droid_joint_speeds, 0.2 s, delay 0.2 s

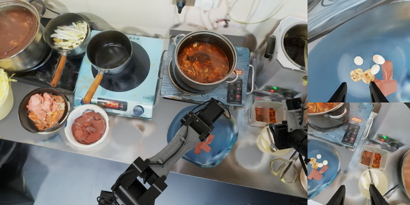R joints -6 75 78 -58 -13 -21, 334 -220 256, 57 18 -80, 33 -94 3, 41. L joints -35 102 74 -43 -2 -9, 334 9 91, 30 -14 -94, -43 -90 0, 38. Camera 89 139 1018, 32 5 -95, 17 -99 0

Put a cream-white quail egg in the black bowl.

[-0.36, -0.06, 0.03, -0.24, -0.13, -0.36, 0.55, -0.01, -0.01, -0.01, 0.02, -0.02, -0.02, 0.59]
